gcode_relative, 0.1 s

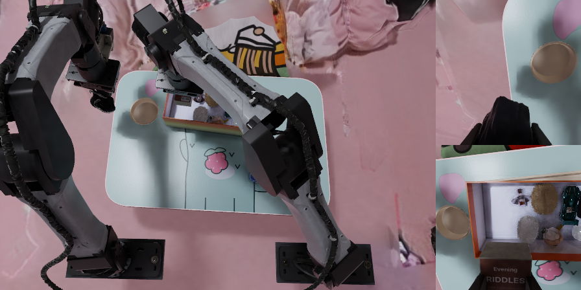R 385 92 158, 15 4 -99, -12 -99 -6, 33. L 391 292 147, 1 13 -99, -11 -99 -13, 44. Camera 57 3 819, 28 1 -96, 2 -100 0

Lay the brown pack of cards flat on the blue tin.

T1 G91 G1 X-17.9 Y-20.8 Z-2.7 A0.0 B-0.3 C-0.1 S27.0
T2 G91 G1 X0.0 Y0.0 Z0.0 A0.0 B0.0 C0.0 S38.2
